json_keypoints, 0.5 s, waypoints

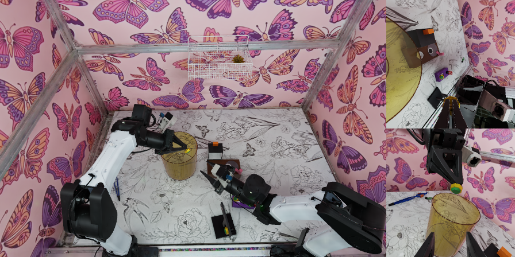R 251 24 214, 61 79 3, 75 -59 30, 37. L 316 106 259, 8 -86 -51, -26 -51 82, 3. Camera -117 66 887, 64 0 -77, -2 -100 -2
{"right": {"points": [177.8, -70.8, 210.4, 229.9, 40.9, 205.8, 272.4, 7.4, 222.8]}, "left": {"points": [306.8, 209.4, 319.6, 312.9, 100.5, 268.2, 318.9, 112.3, 249.2]}}

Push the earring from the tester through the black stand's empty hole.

{"right": {"points": [161.1, -26.0, 233.7, 231.3, 74.1, 250.5, 268.1, 30.1, 258.9]}, "left": {"points": [305.5, 220.3, 328.3, 302.3, 107.0, 287.7, 307.4, 114.9, 270.1]}}
